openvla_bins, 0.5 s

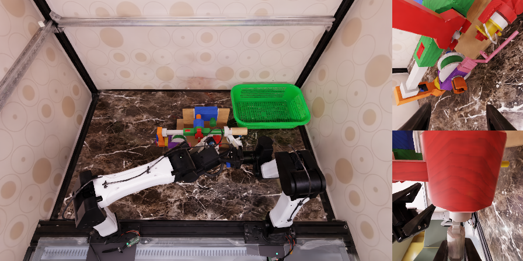R 97 114 857, -100 2 1, 2 52 86, 15. L -43 81 784, -13 -24 96, 56 78 27, 60. Camera 912, 0 -53 -85

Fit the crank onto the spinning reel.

128 129 129 128 128 128 0 128 128 128 128 128 128 170
